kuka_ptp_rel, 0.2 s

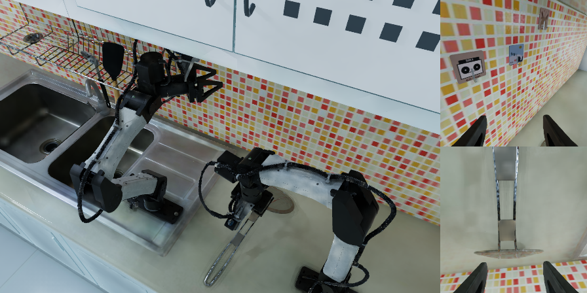R joints 82 95 80 -72 13 -90, 82 -13 132, 23 0 -97, 14 99 4, 59. L joints 3 44 61 -18 47 0, 238 198 421, 71 -71 -1, -71 -71 2, 61. Camera -441 -187 994, 59 32 -74, 48 -88 0

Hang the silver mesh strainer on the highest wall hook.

R: PTP_REL {A1 0.01, A2 0.08, A3 0.15, A4 -0.15, A5 -0.06, A6 -0.03}
R: GRIP(60.0)
L: GRIP(60.7)
